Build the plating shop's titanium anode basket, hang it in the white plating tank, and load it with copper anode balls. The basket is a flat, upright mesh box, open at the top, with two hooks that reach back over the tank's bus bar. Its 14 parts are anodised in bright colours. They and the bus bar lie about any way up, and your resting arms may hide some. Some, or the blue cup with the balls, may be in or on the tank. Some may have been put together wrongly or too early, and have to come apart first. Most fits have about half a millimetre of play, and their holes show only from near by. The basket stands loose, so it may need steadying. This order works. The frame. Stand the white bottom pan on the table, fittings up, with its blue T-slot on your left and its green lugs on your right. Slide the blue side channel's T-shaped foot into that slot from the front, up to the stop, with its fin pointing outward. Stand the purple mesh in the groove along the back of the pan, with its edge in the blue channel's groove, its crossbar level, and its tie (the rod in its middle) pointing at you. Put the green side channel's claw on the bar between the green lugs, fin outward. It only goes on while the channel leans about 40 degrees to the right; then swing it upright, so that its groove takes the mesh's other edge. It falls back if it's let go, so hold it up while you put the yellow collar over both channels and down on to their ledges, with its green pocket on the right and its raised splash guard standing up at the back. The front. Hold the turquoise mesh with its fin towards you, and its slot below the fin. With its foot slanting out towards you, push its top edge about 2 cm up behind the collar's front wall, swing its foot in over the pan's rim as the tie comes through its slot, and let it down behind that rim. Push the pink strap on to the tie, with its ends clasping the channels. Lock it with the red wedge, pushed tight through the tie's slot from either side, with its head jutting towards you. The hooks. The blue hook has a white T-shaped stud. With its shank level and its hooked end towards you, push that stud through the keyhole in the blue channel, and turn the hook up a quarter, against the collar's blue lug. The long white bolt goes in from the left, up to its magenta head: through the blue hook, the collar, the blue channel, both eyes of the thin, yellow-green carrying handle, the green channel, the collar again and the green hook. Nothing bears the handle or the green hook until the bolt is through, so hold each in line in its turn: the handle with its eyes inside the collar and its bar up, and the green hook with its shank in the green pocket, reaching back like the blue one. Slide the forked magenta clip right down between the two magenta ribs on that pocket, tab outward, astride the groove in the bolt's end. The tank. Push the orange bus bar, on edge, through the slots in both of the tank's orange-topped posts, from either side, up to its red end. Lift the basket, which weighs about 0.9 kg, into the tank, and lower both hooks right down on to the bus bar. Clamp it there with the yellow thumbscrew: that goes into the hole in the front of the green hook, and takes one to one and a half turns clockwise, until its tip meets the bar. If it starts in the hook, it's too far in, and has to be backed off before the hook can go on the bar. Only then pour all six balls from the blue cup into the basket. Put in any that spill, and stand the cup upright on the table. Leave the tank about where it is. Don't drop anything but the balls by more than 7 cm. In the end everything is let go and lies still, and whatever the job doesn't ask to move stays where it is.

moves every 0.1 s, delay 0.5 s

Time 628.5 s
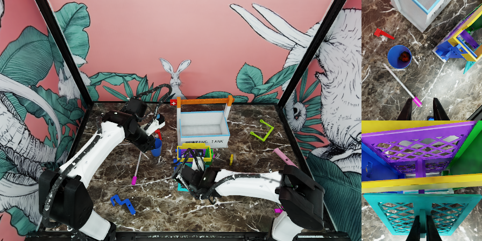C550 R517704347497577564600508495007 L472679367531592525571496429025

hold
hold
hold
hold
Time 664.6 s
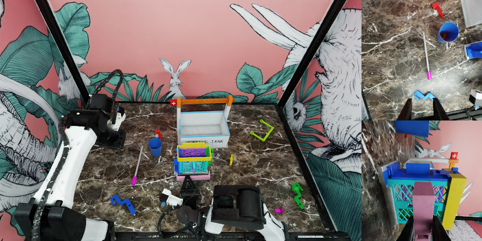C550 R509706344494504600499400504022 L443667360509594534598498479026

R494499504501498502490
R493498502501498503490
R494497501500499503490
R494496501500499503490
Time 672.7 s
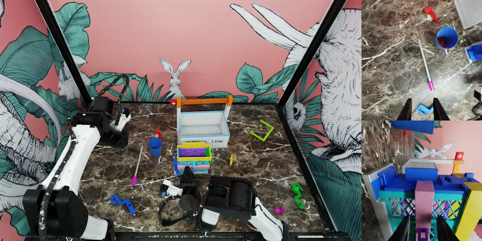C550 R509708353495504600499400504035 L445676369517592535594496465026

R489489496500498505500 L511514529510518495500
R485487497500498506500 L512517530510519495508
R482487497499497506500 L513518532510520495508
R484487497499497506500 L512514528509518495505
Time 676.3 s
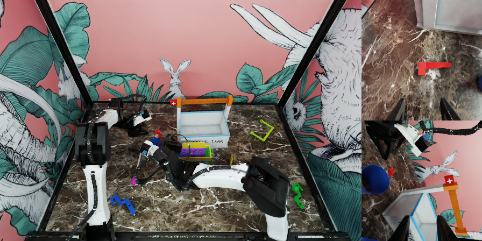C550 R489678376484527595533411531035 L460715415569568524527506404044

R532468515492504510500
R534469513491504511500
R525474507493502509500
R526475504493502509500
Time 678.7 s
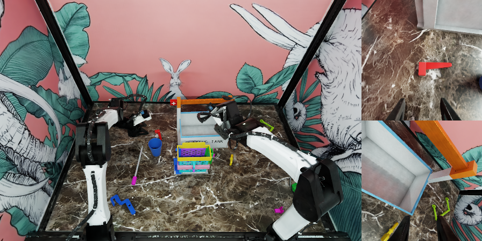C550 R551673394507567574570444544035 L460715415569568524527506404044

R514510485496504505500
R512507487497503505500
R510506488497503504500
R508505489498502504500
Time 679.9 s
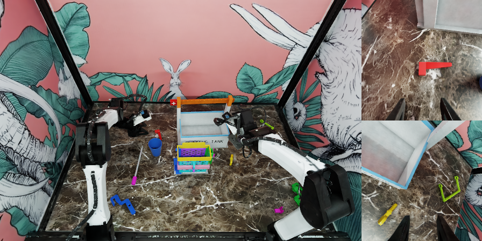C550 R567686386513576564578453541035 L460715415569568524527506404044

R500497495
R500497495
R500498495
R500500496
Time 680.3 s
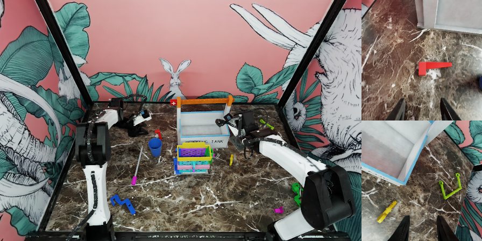C550 R569687385513577563579453540035 L460715415569568524527506404044

R500502497
R500503498
hold
hold
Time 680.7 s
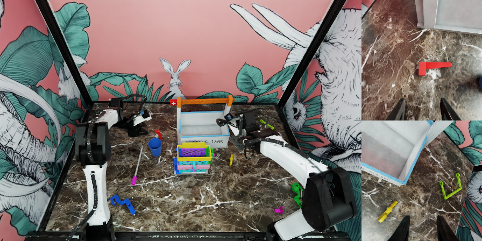C550 R569686385512577563580454540035 L460715415569568524527506404044

hold
hold
L509506503501501499505
L516511506502501498505
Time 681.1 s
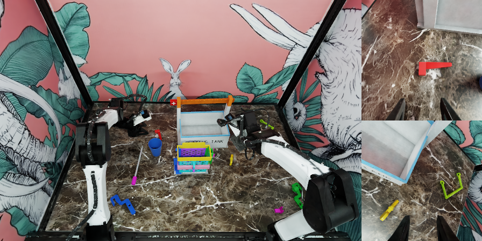C550 R569686384511577563580456540035 L460715415569568524527506404044

L520515507502501498500
L521519505
L519523502
L514527501497500499500
L510530500496499499500
L507528498496500499500
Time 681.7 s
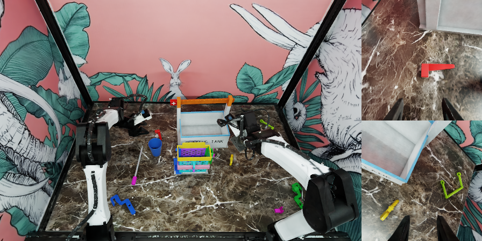C550 R569686384511577563580456540035 L461715417569568526528509404049

L507527498496500499500
L508526498496500500500
L510527498496500500500
L511528497496500500500
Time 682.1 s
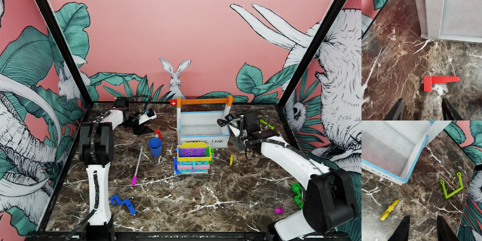C550 R569686384511577563580456540035 L466715419570566528527512404049

L509527497495500500500
L506525496495500500500
L503523496495500500500
L502521496496500500500
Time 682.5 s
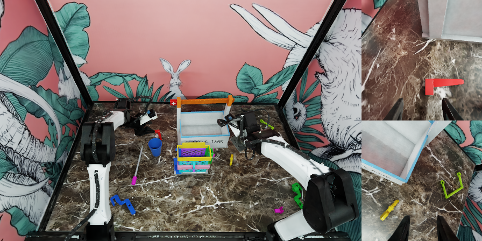C550 R569686384511577563580456540035 L467717420570565528527512405049

L502520496497501500500
L502520496497501500500
L502518496497501500500
L502511497
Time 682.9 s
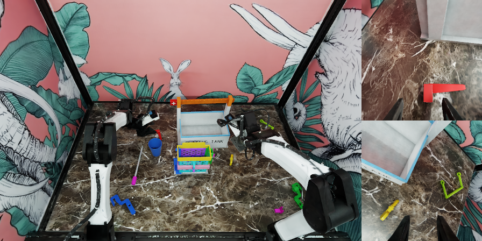C550 R569686384511577563580456540035 L469719420570565528527511405049

L502504498
L502500499
hold
hold
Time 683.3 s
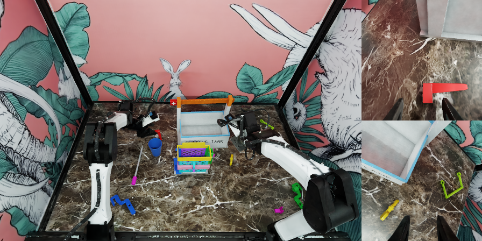C550 R569686384511577563580456540035 L469722420570566527528510404049

hold
hold
hold
L500498499
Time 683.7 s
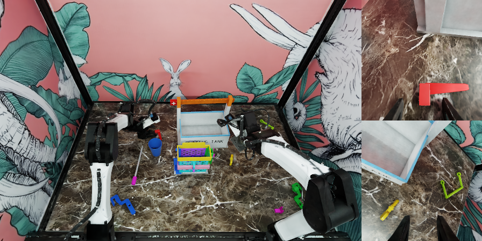C550 R569686384511577563580456540035 L470724419570566526527508404049

L500498499500500500460
L500499499500500500460
L500498500500500500471
L500497501500500500486
L500497500500500500487
L500497500500500500487
L500497500
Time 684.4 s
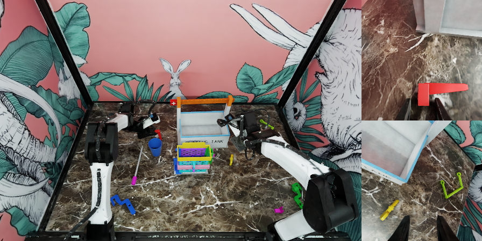C550 R569686384511577563580456540035 L470724419570566525527508404021

L500497500
L500497500
L500497500
L500498500
L500498500
L500498500
L500498500
L500498500
L500498500
L500498500
L500498501
L500498501
L500498501
L500498502
L500498502
L500498502
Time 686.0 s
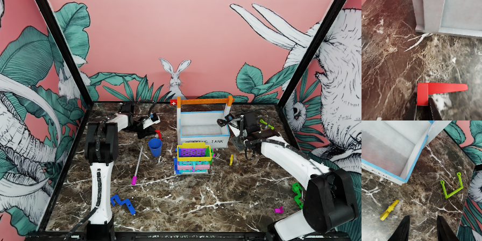C550 R569686384511577563580456540035 L470724418570567525527507404013

L500498502
L500498502
L500498502
L500498502
L500498502
L500498502
L500498502
L500498502
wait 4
L500495500
L500490500
L500484500
L500479500
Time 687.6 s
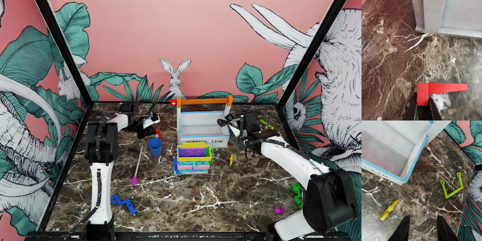C550 R569686384511577563580456540035 L470724418570567525527507404013

L506466494497498501490
L511457487494496501490
L521450474487492501490
L529448464483488502490
L530453454478485502490
L527464447475482503490
L520474442473480504490
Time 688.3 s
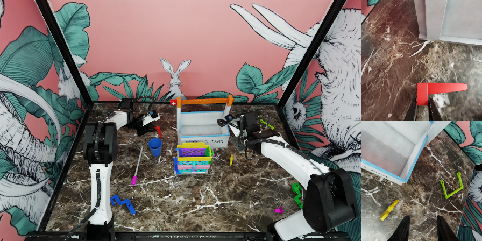C550 R569686384511577563580456540035 L470717419570567526527509404013

L514479441472478505490
L509482441474477505490
L506482442476477505490
L502488447478479505490
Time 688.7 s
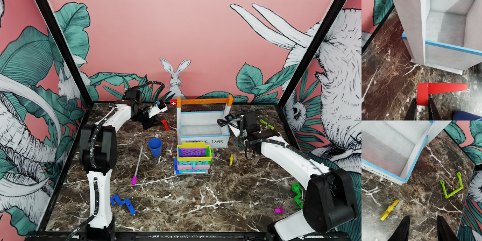C550 R569686384511577563580456540035 L481695411568569526534502406013

L499492452480480505490
L496499460482482505490
L494502460483482505490
L493501459484483505490
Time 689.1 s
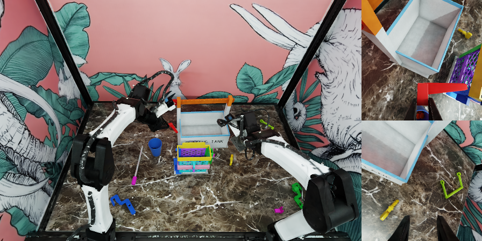C550 R569686384511577563580456540035 L489682394562575523549487414013

L493499456485482505490
L493502467488486505490
L491504468488485505490
L489506466487484505490
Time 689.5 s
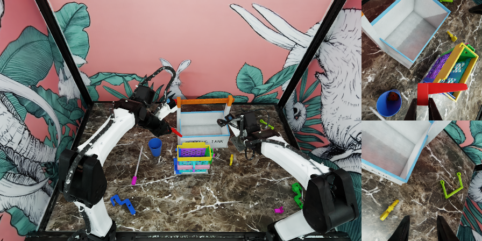C550 R569686384511577563580456540035 L491673380557579523561477424013

L487506459486483505490
L489505468489486505490
L487506468490484505490
L485511467489481506490
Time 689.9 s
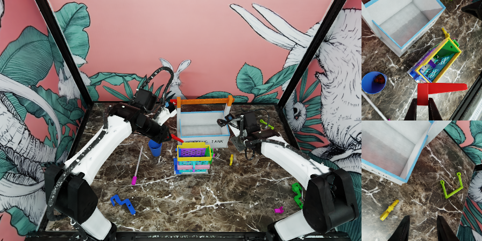C550 R569686384511577563580456540035 L491667368553581523570473434013

L484514463488481507490
L490527478492479510490
L497542494495478514490
L499546505496480514490
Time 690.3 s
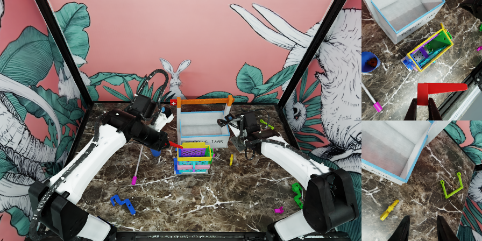C550 R569686384511577563580456540035 L489663357550583524577469444013

L503547515500481514490
L505545522504481513490
L508546521506482512490
L507544519507483512490
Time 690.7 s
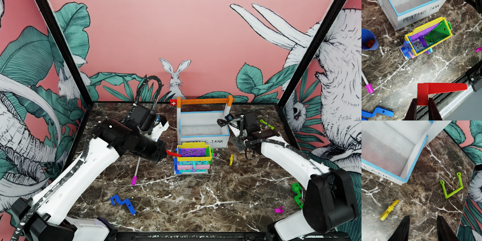C550 R569686384511577563580456540035 L487663345544586525585469457013

L504538518508484510490
L503534517509485509490
L502533515509486508490
L501533513509487508490
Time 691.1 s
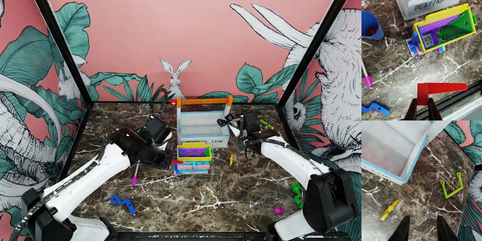C550 R569686384511577563580456540035 L489675345530591529593479469013

L501532511509487508490
L500530510510488508490
L499529509510488508490
L498529508511488507490
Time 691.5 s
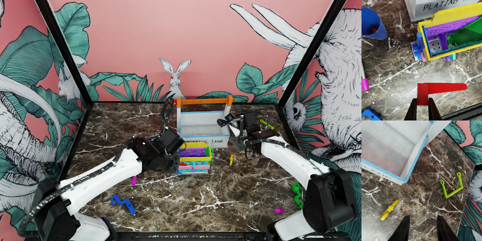C550 R569686384511577563580456540035 L492684347521590537597487477013

L497528508511488507490
L496528507511488507490
L495526507512488506490
L494525506512488506490
